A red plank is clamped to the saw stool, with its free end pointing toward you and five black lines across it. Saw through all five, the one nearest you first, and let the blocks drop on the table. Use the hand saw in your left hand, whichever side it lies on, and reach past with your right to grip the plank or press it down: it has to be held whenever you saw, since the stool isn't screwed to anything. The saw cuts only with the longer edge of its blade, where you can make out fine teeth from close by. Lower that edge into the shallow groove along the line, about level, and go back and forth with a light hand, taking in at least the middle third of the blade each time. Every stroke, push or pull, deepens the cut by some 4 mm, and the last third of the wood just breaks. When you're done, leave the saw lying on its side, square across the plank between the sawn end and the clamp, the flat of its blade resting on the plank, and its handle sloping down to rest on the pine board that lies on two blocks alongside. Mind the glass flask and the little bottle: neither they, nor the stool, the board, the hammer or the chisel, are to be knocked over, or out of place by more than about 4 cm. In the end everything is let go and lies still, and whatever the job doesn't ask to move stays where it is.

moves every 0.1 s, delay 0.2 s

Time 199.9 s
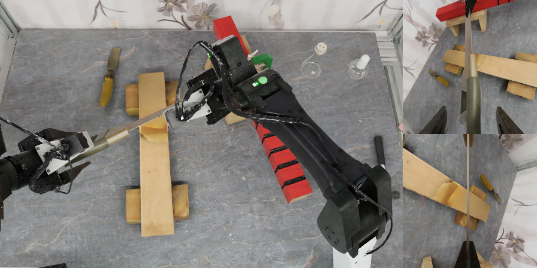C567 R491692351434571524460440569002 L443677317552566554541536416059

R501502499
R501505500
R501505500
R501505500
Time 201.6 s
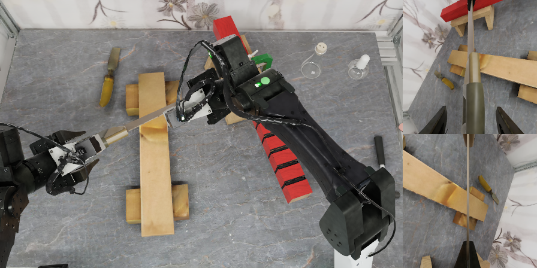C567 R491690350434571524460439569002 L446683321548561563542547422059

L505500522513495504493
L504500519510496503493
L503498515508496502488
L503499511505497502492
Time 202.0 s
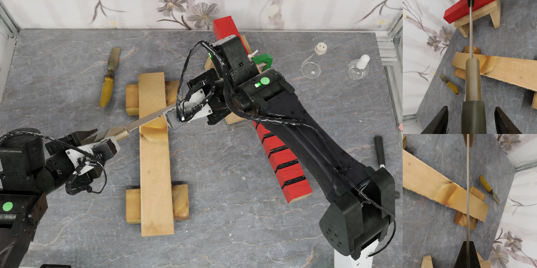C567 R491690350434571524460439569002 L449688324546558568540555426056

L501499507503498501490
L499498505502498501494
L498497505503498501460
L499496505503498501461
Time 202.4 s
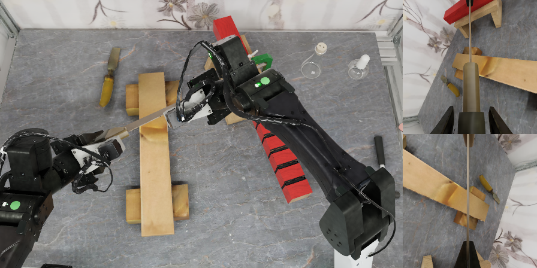C567 R492690350434571524460440569002 L451690326545557569539557428041

L499496505503498501476
L498496505503498501476
L498496505503498501476
L499496505503498501490
L498496505503498501490
L499496504503498501490
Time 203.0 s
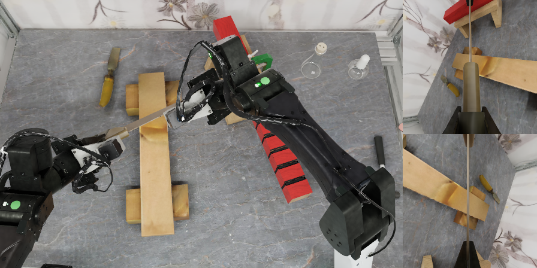C567 R492691350434571524460440569002 L451690326545557569539557428025

L499496504
L498496503
R498501499 L498496503
R498502498 L498497502
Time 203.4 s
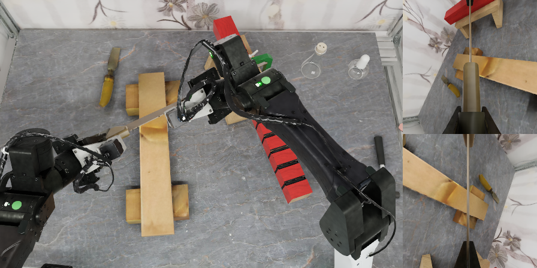C567 R492690350434571525460439568002 L451690327545556570540557428025

R499502498 L498497502
R499502498 L498497502
R499502498 L498497502
R499502498 L499498501
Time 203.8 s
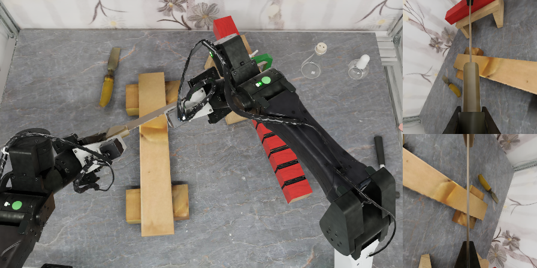C567 R492690351434571525460438568002 L451690327544556570540558429025

R499502498 L499498501
R499503498 L499498501
R499503498 L499498501
R499503498 L499498501
R499503498 L499498501
R500502498 L499498501
R500502498 L500498500
R500502498
R500502498 L500498500
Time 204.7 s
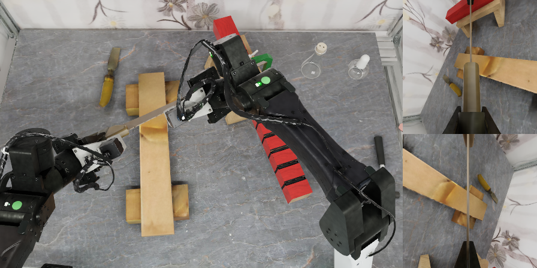C567 R492690351434570525460438568002 L451690327544556571540559429025

R500502498
R508517494495501493523 L505478507509502496490
R516531491491502488523 L511457513517504493490
R521531489492500486538 L511456513517504493490
R528531491493499485523 L511457510516505494490
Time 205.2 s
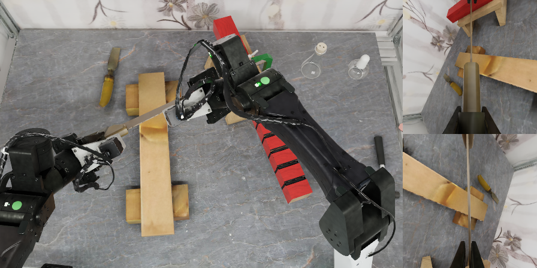C567 R491690350433571524462440570016 L450689328542555572541559430025

R536520488494498486516 L510460508515505495490
R543507486495497487500 L509464506513505495490
R548482491498502492500 L512467502509507496490
R553459497502508496500 L513471498505508496490
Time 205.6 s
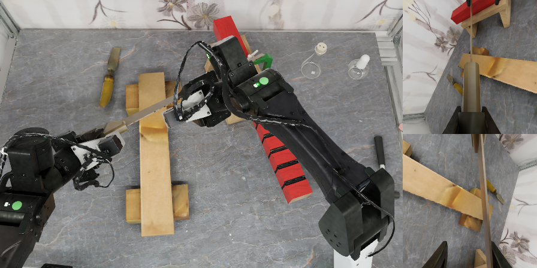C567 R492691348434573521462445574049 L450688328542553573541561432025

R548449519501528503500 L515475490496511498490
R538445539499546510500 L518480481488514499490
R536472540490554507500 L524485471478518499490
R541500537482556502500 L528491461471520499490
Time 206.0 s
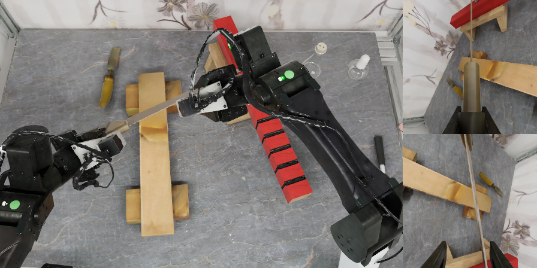C567 R500679347434571525476449582050 L452685328545554571540559430025

R550518531477556498510 L537490452468515495490
R556527528475555496510 L543486445467508492490
R562535528474556495515 L549481442472502488490
R567541527473556493511 L548479445476496486490
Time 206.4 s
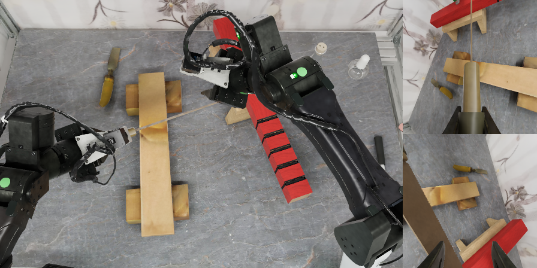C567 R505673354443571542527468591057 L458680322549569553532542415025

R570547523474555491512 L544483447478495487490
R570551520474554489507 L539483447480495489490
R565553517478546488500 L533482452483497491490
R558553517481538488500 L529483457485499492490
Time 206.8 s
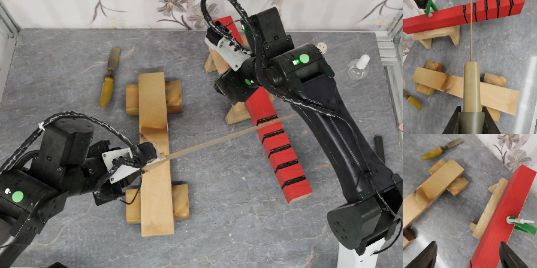C567 R517681360462582543572496570074 L474677307556574537533520408025

R548549515486526487500 L521486464487500494490
R540542515490517488500 L516489468489500495490
R533532513495508487500 L512489474492503496490
R530524510498501487500 L511489478496507496490
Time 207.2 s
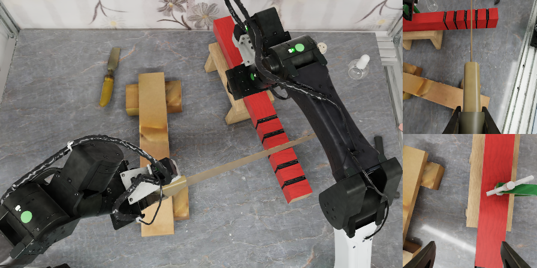C567 R526695364477591534592509537075 L483675295559575528535507407025

R529515508500498487500 L507488484498506497490
R528511508501497487500 L505488488499506497490
R528510508502497487500 L504488490499505497490
R528511507501497487500 L503488491498505496490
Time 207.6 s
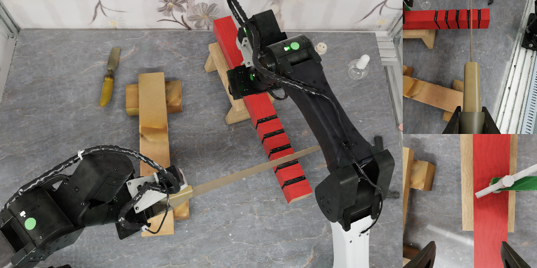C567 R527700365480593531594510531075 L485675291560576525534504406025

R528511506501497487500 L503488490498505496490
R528511506501496487500 L503488490498505496490
R525511505501496487500 L504490490498505497490
R518509503501495489500 L503494492498504497490
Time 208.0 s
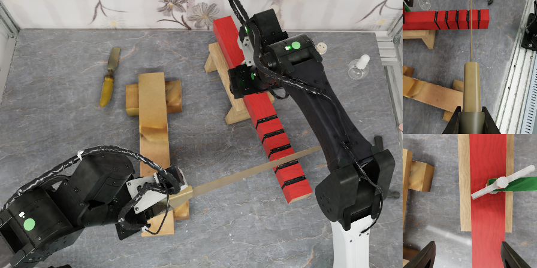C567 R529700366481593532595509530075 L485674291560576525534504406025

R510507500500495492500 L501498494498503499490
R505505499500495495500 L501500496
R502503498500497497500 L500500498
R501502499
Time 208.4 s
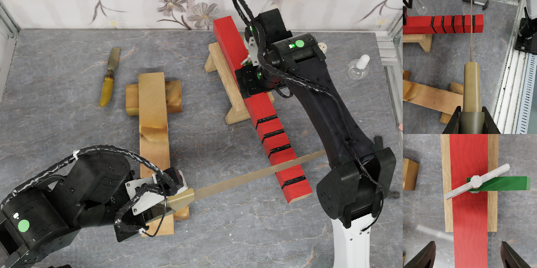C567 R534702367488594532595501532075 L486672289563575522531501405025

hold
R498498500
R498498500
R498498500
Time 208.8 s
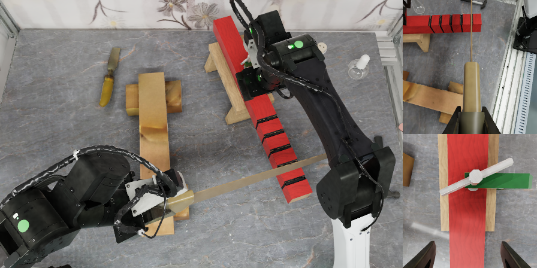C567 R535703367490594531594499534075 L486672289563575521530501405025

R498497501
R498497501
R498497501
R498497501
R496502507502500502500 L506501505501498500490
R494507513504501502500 L512501510501496500490
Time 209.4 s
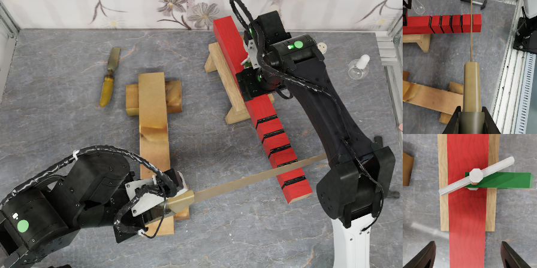C567 R535703367490595531594499534075 L486672289563575521530501405025

R492518517504501502500 L527505517501495502490
R492529519503501501500 L540508523501494503490
R494534516500501501500 L549512525500494504490
R495535512498501500500 L551514525499494505490
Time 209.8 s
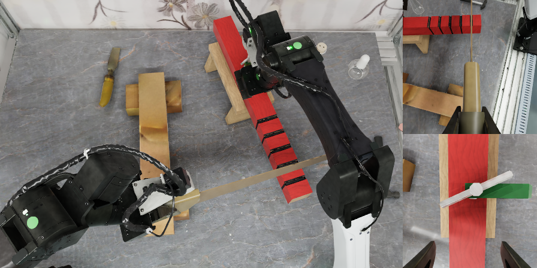C567 R534705370489593535594499534075 L491673290562576520530501405025

R497527506498501500492 L550513524499494505490
R498520503498501500492 L549512522499495504490
R500512501498501500495 L543512520501496501490
R500509501 L538513518502497499490
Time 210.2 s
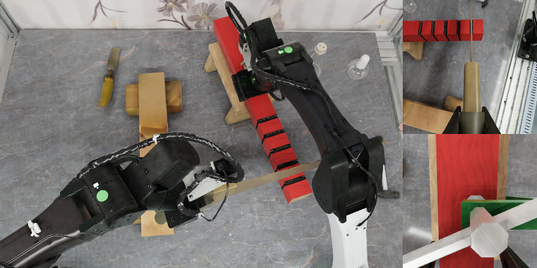C567 R533714372489594533594499534070 L507678295557581518531499405025

R500508500498501500460 L529513515502497498490
R499508500498500500460 L525512512502498498490
R500508500498501499460 L518512508501498500490
R500508500498501499460 L512513504500499501490
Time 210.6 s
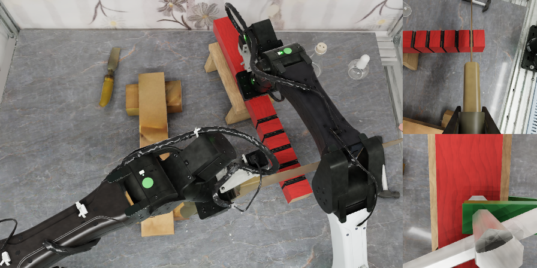C567 R533714372489594533594499534050 L518682299556581517531499405025

R500508500498501499460 L507509503
R501508500 L504506503
R500508500 L503505503
R500508500 L503505502
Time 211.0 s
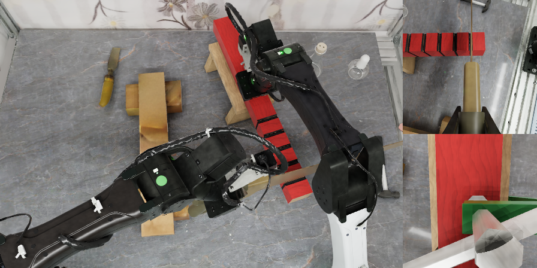C567 R533714372489594533594499534050 L522685300556581517530498405025

R501508500 L503505502
R501507500 L502505502
R500507500 L502505502
R500507500 L500504502
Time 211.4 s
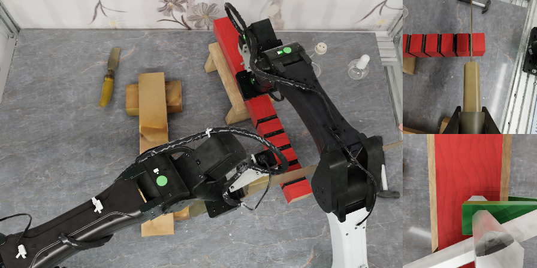C567 R533714372489594533594499534050 L522685300557581517530498405025

R500507500 L499503502
R500507500 L499502501
R500507500 L499502500
R500507500 L499502500
